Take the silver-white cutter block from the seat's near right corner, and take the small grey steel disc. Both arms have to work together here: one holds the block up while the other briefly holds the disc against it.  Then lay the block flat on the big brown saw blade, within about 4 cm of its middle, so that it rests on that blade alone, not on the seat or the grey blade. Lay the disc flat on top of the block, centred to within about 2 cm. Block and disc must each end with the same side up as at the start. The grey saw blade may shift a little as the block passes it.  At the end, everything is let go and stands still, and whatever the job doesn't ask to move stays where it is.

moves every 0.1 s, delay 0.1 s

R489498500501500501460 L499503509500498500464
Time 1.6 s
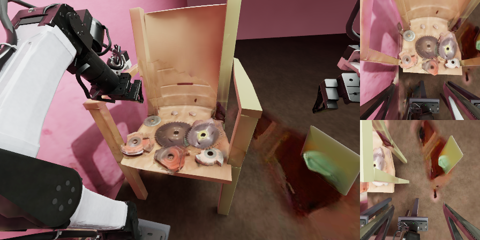C540 R590569323510589544598499480092 L456564351513586549598497479092

R479497499502501501460 L497506517499496500464
R460494499504501503460 L495512533498491500483
R448489497507502504460 L493516544498487501500
R437487499508503506460 L491517554500484501500
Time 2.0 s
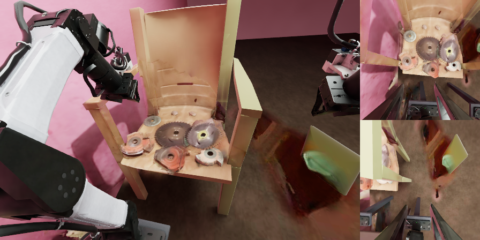C540 R581570324506589544599501485032 L456568357511587547599496484056

R433490502507505508478 L490516559502481501500
R432498507502508509500 L488516560503479501500
R433504511499511510500 L488518560503478501500
R437513519496516508500 L488521559504478502500
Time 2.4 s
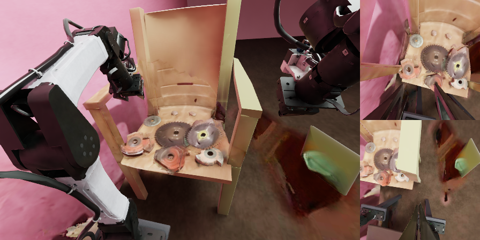C540 R555569324498588548599507491000 L453577377502588547600497501056

R440517526495520507500 L488523559505478502500
R447523532496525504500 L488527556506478502500
R453526535498529502500 L487529555506477502500
R463533536499533499500 L488534550506477502500
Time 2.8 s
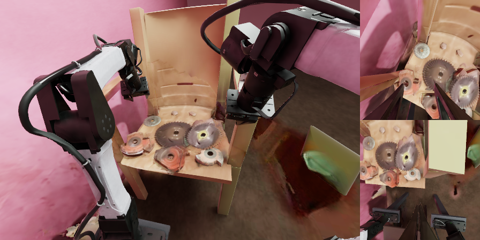C540 R533580331500593537597508479000 L450589396491587548598498522056

R470538538500536498500 L488537549506477502500
R479543537502538496500 L488541543505478502500
R484546537504538495500 L488544540506478502500
R490549534506538493500 L489548533506478502500
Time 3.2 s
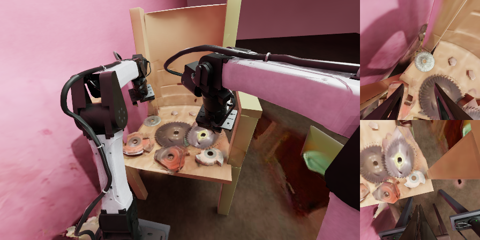C540 R523598341517595526586498450000 L447606410480586547591499542056

R494550533508538492500 L490551528505478503500
R498546528510532493500 L491548520504481503500
R499542525511527494500 L492544515504485503500
R501531519510517497500 L493533510504490503500
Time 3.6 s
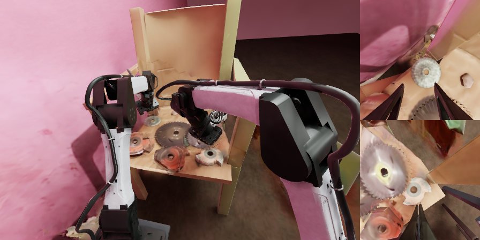C540 R521619348535592518565490424000 L444625418470584544581498558056

R502527515508510498500 L494530504502494502500
R504520509505505498500 L496527499499496502500
R506517504502503497500 L497524498498498502500
R505511503501502497500 L497516498499498502500
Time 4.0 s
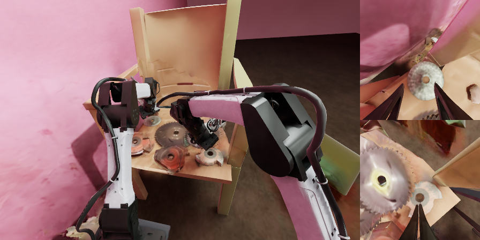C540 R521627352537591520557495418000 L443633420467583546578496563056

R504506503502502497500 L497511499
R504503503502502497500 L498508499
R504503503502502498500 L498507499
R504503503502502498500 L498507499
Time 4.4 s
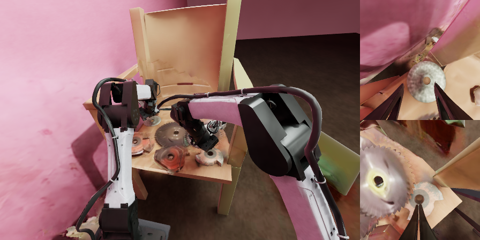C540 R521629352537591520557495418000 L443634420467583546577496563056

R504503503502501498500 L498507499
R503502503502501498500 L498507499
R503501503502501498500 L498507499
R503500503502501498500 L498507499
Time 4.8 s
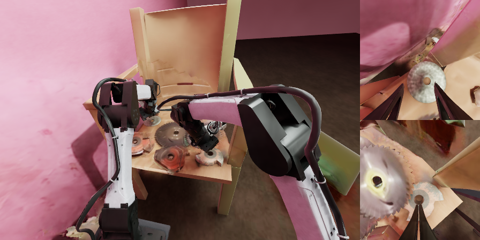C540 R521629352537591520557495418000 L443634420466582545577497564056

R503500503502501498500 L499506499
R503500503502501498500 L500503500
R503500503502501498500
R503500503502501498500
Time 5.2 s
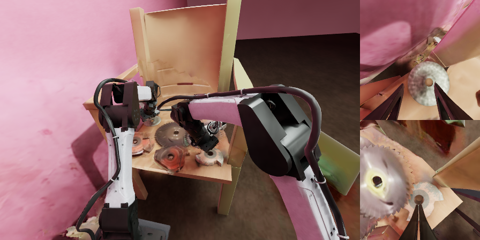C540 R521629352537590520557495418000 L442636420465582544577499564056

R503500503
R502501502
R501501501
R501502501
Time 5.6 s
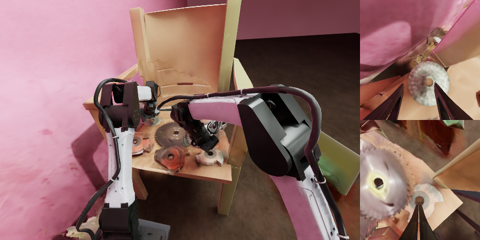C540 R522629352539590521556496417000 L442636420464582544577499564056

hold
hold
hold
hold
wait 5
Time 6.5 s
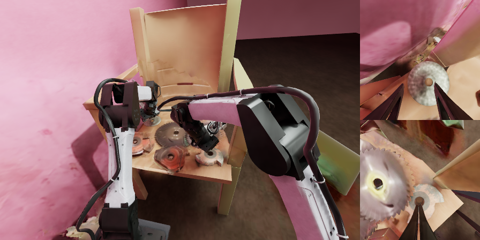C540 R522630352539590521556495417000 L443636420464582544577499564056

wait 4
R500503500
R500507499
R501510499
R501510498499501499500
R500510499
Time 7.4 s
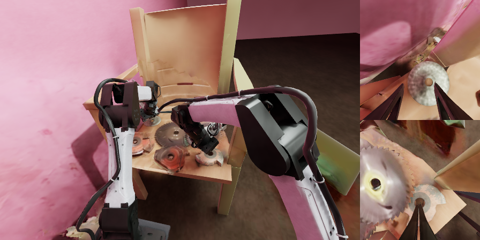C540 R522632352539589522556496417000 L443636420464582544577499564056

R500510499
R500508499
R500505499
R501509497498500499500
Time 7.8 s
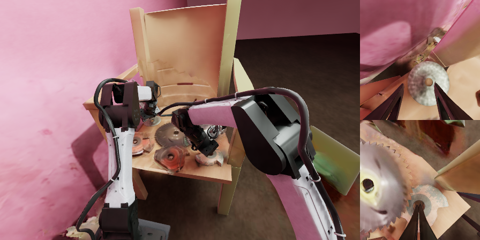C540 R522635352540589521555495417000 L443636420464582544577499564056

R502514495497500498500
R504516493496500497500
R504516493495500497500
R500510490497500498500
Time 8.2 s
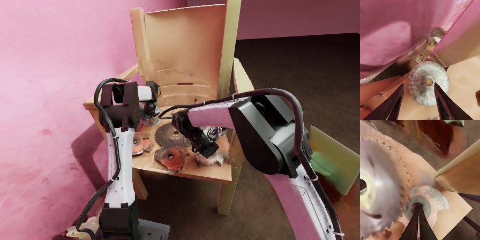C540 R523637352541589520555493417000 L443636420464582544577499564056

R496505486498500499500
R495505481
R494505477497500501500
R492505473496500502500
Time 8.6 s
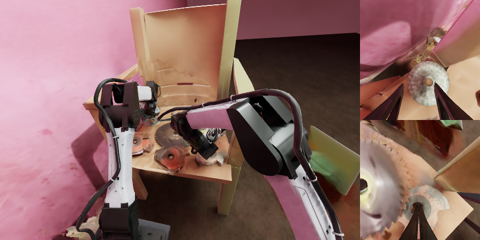C540 R523637352543587523554495416000 L443636420464582544577499564056

R490505469494500502500
R489505464492499503500
R487505461490499504500
R485506459489499505500
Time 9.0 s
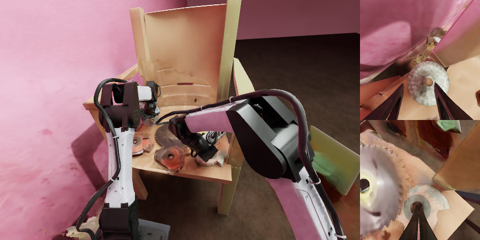C540 R523637350546584527553498415000 L443636420464582544577499564056

R483507459489499506500
R483507459488498506500
R482508460487498507500
R483508463487498507500
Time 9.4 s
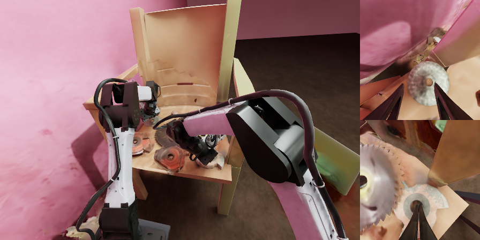C540 R522636347548583529553499415000 L443636420464582544577499564056

R484509465486498507500
R484509466486497508500
R484509466486497508500
R484509466486497508500
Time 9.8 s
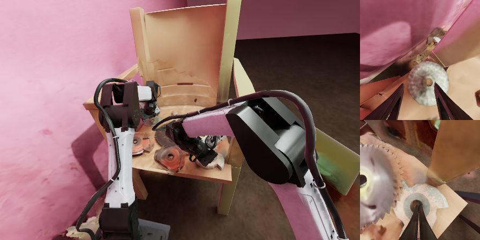C540 R522636347548583529552499415000 L443636420464582544577498564056

R484509468486497508500
R484509468486497508500
R484509468486498508500
R484509466486498508500
R483509464486497508500
R483509462486497508500
R482509461486497507500
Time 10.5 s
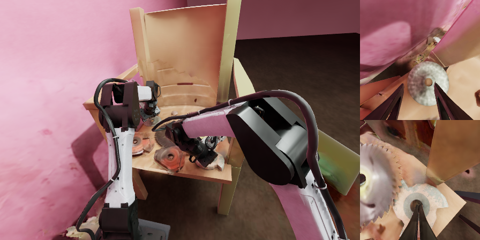C540 R522636346548583529552499415000 L443636420465582544577498564056

R483509463486498508500
R483509465486498508500
R483510465485498508500
R483510466485497508500
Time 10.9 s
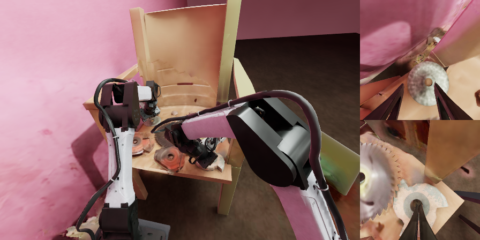C540 R522636345549582530552500415000 L443636420465582544577498564056

R492503486487497509500
R500497506489496511500
R499483504489496511500
R496469501491497509500
R493458499495497506500
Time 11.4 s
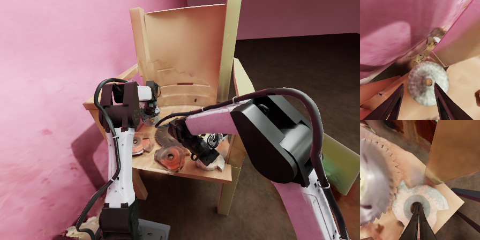C540 R523636345545587523553495415000 L443636420465582544577498564056

R491453503500497506500
R490456506503498507500
R491460506503498507500
R492467505503498507500
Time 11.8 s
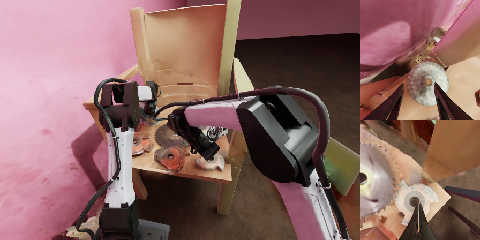C540 R523629344545587518554490416000 L443636420465582544577498564056

R493473504503498507500
R494476503503498507500
R494476503503499506500
R495477503503499506500
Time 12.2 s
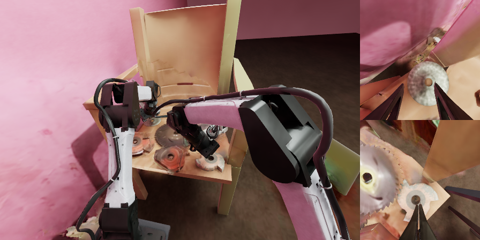C540 R522627344544588519554491416000 L443636420465582544577498564056

R495477503503499506500
R494477503503499506500
R494477503503499506500
R494477503503499506500
R494477503503499506500
R494477503503499506500
R495480503503499506500
R497487502502499504500
R499496500
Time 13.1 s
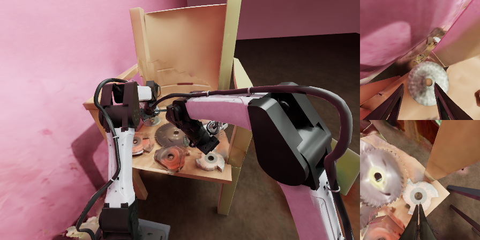C540 R521622345540589522555496416000 L443636420465582544577498564056

hold
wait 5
R498502499500499500540
R496502497500499500540
R493505495500497499540
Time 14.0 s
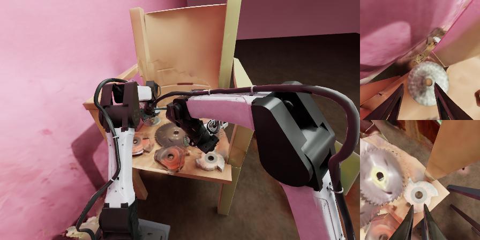C540 R520621345539589522555496417027 L443636420465582544577498564056

R490507493500496499540
R489510491499495499540
R489514490499493499524
R493517490498494498508
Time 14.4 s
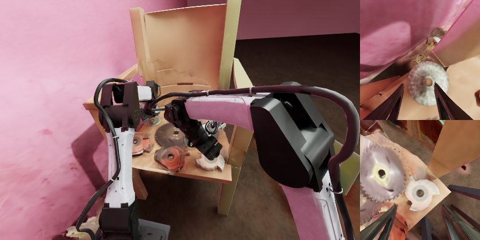C540 R518622345538590523557497418086 L443636420465582544577498564056

R496516490498494498500
R497513492499496498500
R498511492499497498500
R498508493
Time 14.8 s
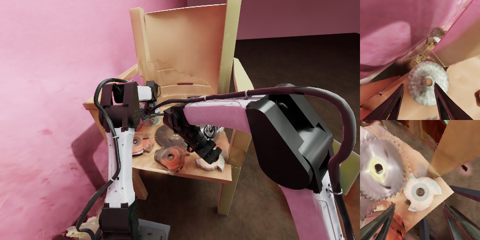C540 R517625344537590524560497420091 L443636420465582544577498564056

R499507494
R499506494
R499506494
R499506494
R499506494
R499506494
R499506494
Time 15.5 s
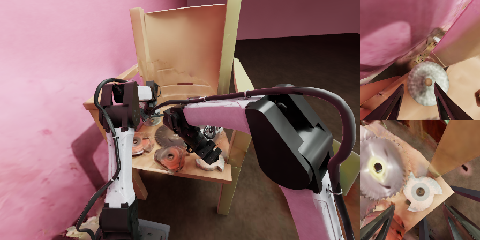C540 R517626344537590524561496421091 L443636420465582544577498564056

R499504495
R500501497
R501500499
hold
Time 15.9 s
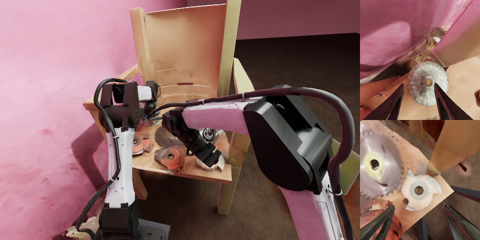C540 R517627342538590524562495421091 L443636420465582544577498564056

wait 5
L497503499499499500500
L494507498
L492511497498499500500
L491514496497498500500
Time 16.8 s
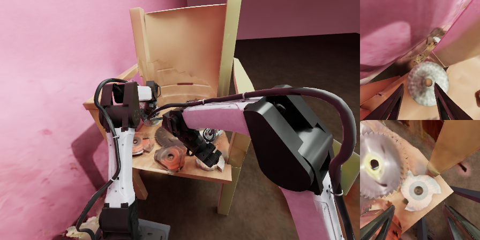C540 R517627342538589524562495422091 L443636420465582545577498564056

L493513495496499500500
L493509496
L493504497
L493501498
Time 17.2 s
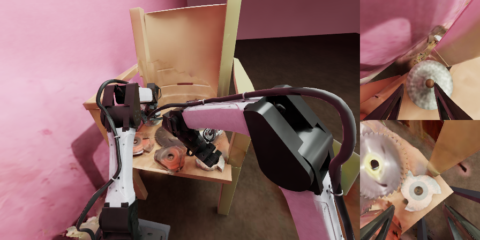C540 R517627342538589524562495422091 L443640419465583543577500564056

L493501498
L493501498
L493502498
L493502497
L493502497
L493502497
L493502497
L493502497
L493502498
L495501499
L498501499
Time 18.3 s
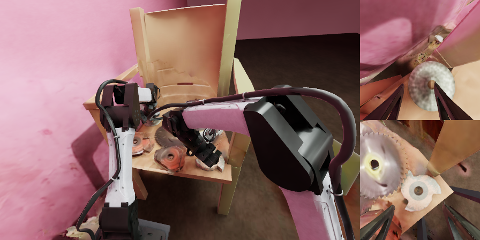C540 R517627342538589524562495422091 L441640419464583542576500565056

hold
R499513500498500499500 L502503500
R499526499497500498500 L503504500
R499532498496500498500 L504506499
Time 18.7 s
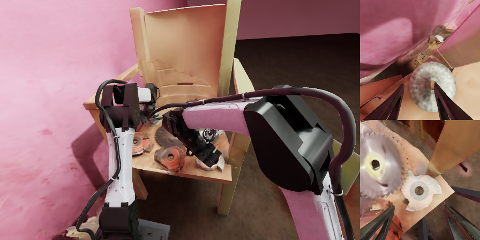C540 R516627343537589525562497422091 L441640419464584542576500565056

R501535496495500497500 L505507500499501500500
R501536495494500496500 L505505500
R502536494494500496500 L506503500
R502533495495500497500 L505503501
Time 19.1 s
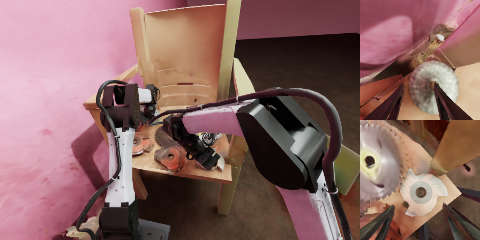C540 R516633343537589526562497422091 L441641419464584541576501565056

R503529495495500497500 L505504500
R503525495495500497500 L504507499499501501500
R503524495495500497500 L504511498
R502516496497500498500 L504516496497501501500
